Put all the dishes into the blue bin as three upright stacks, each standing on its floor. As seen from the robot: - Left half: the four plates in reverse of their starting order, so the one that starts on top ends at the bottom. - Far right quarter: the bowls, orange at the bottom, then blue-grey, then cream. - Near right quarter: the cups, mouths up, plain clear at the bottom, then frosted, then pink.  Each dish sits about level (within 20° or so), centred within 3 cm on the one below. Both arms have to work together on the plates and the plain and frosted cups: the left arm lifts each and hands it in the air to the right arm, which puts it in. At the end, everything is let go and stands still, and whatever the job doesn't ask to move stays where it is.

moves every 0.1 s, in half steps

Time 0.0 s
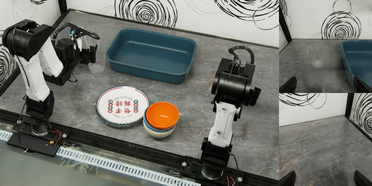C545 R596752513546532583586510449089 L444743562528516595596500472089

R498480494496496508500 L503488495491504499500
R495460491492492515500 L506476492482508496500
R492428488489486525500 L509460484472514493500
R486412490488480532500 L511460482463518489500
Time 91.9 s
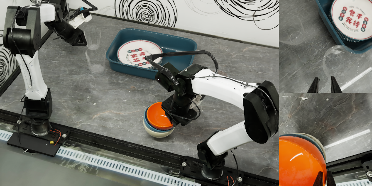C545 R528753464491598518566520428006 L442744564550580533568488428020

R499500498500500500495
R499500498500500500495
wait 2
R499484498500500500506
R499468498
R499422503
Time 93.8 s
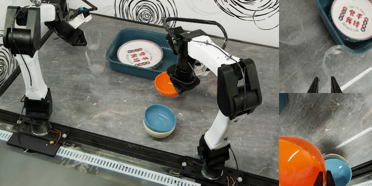C545 R533740490495598518553517417005 L442744564550580533568488428020

R495478592516504509500
R495478590516504509500
R496476594516506509500
R501476609516508509500
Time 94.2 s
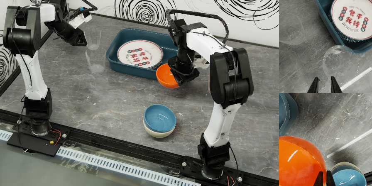C545 R534740502495598520548519414005 L442744564550580533568488428020

R500476593516506509500
R500476593516506509500
R500476595514508510500
R503476609514510510500
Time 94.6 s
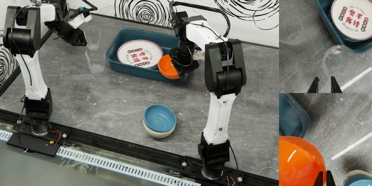C545 R536740515496598522543521412005 L442744564550580533568488428020

R501478590513508508500
R502478588515508508500
R504476592515510508500
R507476607516512509500
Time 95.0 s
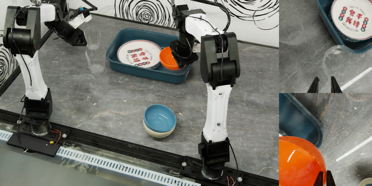C545 R537741527496597524539524411005 L442744564550580533568488428020

R507478590513512508500
R508480586511512509500
R507478589511512509500
R509476602513514508500
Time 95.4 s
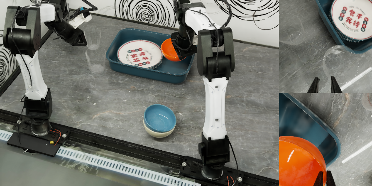C545 R538741540496596527533527409005 L442744564550580533568488428020

R511480581511512507500
R511486576509514508500
R512488578509514508500
R514486590511516507500
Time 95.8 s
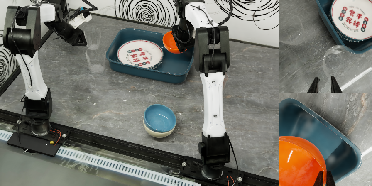C545 R540742552496596529526529408005 L442744564550580533568488428020

R512488574508514506500
R512502549501510504500
R510514528497506503500
R510520522494504502500
